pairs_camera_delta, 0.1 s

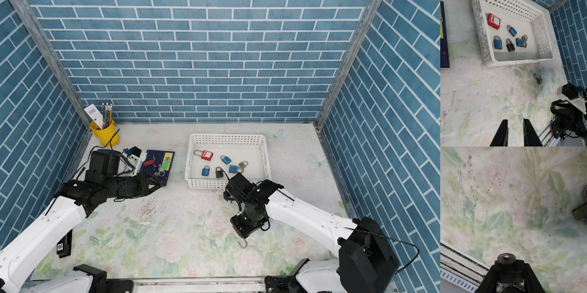R 76 273 783, -15 63 76, 82 -35 45, 31. L -197 121 758, 65 7 76, 75 -25 -62, 18. Camera 868, 1 -64 -77

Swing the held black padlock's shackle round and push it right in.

R: position x=-42 y=-40 z=-7 rotation rx=-4.9 ry=+5.9 rz=+29.7 grip=-31 | L: position x=+22 y=+4 z=-21 rotation rx=+0.1 ry=+0.1 rz=+0.0 grip=-4
